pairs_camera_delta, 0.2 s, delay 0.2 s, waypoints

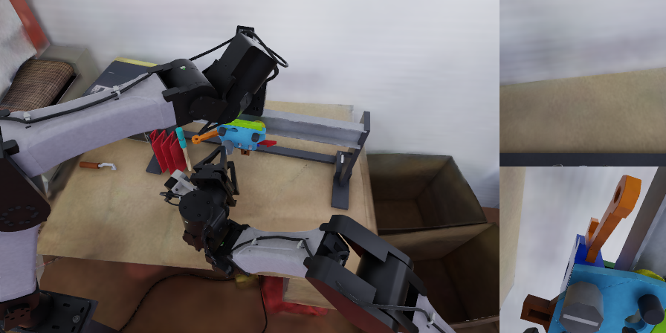R -54 -16 668, 21 -79 57, -29 -61 -74, 49. L -7 -161 637, 18 -36 92, 98 18 -12, 24. Camera 673, 0 -58 -81

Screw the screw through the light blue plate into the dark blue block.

R: position x=+2 y=-19 z=+11 rotation rx=+0.2 ry=-0.6 rz=+0.6 grip=+1 | L: position x=+2 y=+2 z=-1 rotation rx=+0.1 ry=+0.3 rz=+0.2 grip=-14
